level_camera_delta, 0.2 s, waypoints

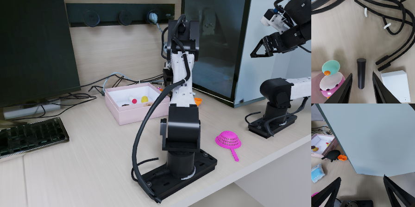R 370 147 771, -47 55 69, 82 -3 58, 92. L 70 354 963, -19 96 21, 95 12 30, 41. Camera 377, 0 41 91, 100 0 0

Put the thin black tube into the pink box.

R500500500 L498500502501500500501
